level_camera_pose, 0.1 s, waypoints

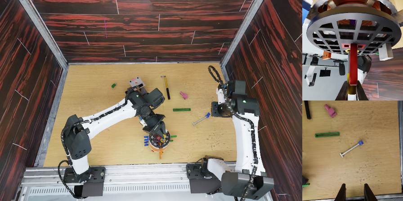R 319 707 355, 1 93 38, 100 1 -4, 26. L 67 741 245, 55 70 -45, 63 1 78, 14. Camera 936, 1 86 50, 100 -1 0
R580677339501593538600501496026 L517685311555570455563501578014

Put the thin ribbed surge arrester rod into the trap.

R580677339501593538600500497026 L517687311555570454563501578000
